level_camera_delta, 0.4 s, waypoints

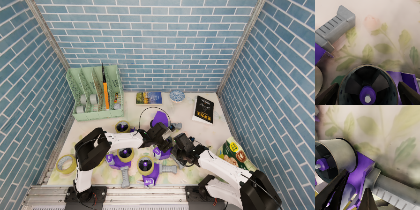R 111 827 320, -28 89 35, 71 44 -55, 0. L 65 827 402, 53 78 34, 55 -1 -83, 90. Camera 880, 1 77 64, 100 -1 0

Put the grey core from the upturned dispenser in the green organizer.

R513519485493501494500 L503515503499501501501
